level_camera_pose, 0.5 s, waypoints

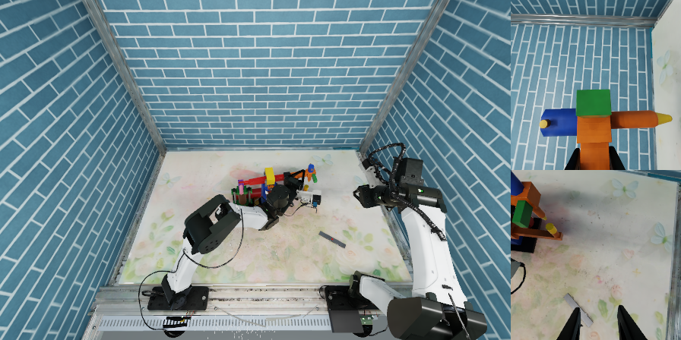R 356 602 399, -14 79 60, 97 0 23, 30. L 183 647 518, 59 -8 80, 10 99 2, 23. Camera 861, 0 77 64, 100 1 0
R589651350486579560597500523030 L546662379559492580510599502023

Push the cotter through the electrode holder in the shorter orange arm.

L545662379561493579510600502000
